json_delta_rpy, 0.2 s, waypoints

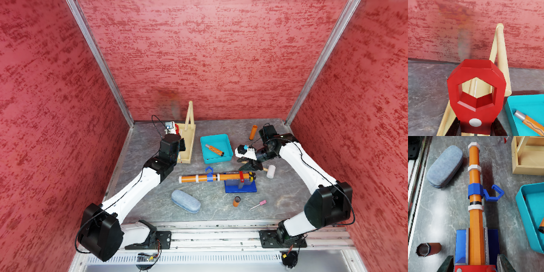R 273 -123 206, -1 72 -70, 100 2 0, 42. L 401 188 267, 94 2 -33, 5 -100 8, 26. Camera -116 51 888, 64 0 -77, -1 -100 0

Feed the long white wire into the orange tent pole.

{"right": {"position": {"x": 4.9, "y": 11.2, "z": -2.3}, "rotation": {"roll": -1.2, "pitch": -1.0, "yaw": -1.6}, "grip": 0.60}, "left": {"position": {"x": -17.8, "y": 32.8, "z": 31.5}, "rotation": {"roll": -7.4, "pitch": 1.7, "yaw": 5.8}, "grip": 0.00}}
